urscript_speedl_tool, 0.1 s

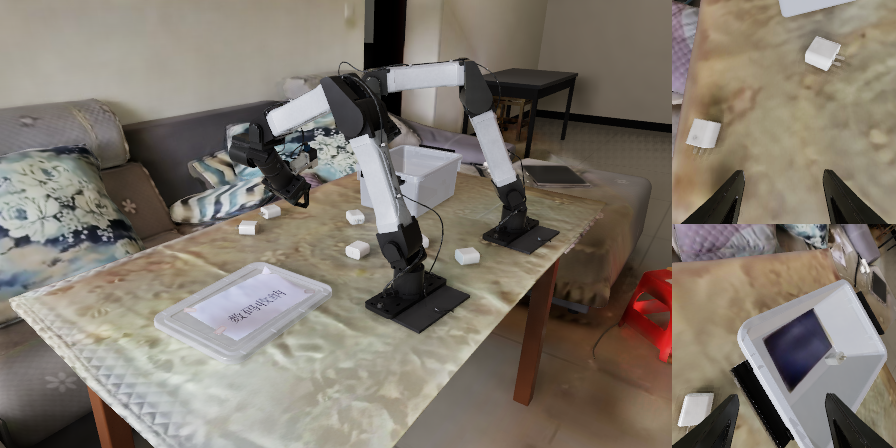R 114 350 1383, 11 69 72, 85 -44 30, 72. L -102 447 1223, 32 76 56, 73 18 -66, 65. Camera 553, 0 39 92, 100 0 0

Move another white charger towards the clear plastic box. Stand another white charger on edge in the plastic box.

speedl(in_tool([-0.040, -0.034, -0.033, 0.04, 0.13, 0.09]), a=5) # right
rq_move(56) # right
speedl(in_tool([-0.010, -0.064, 0.011, 0.08, 0.01, 0.00]), a=5) # left
rq_move(73) # left
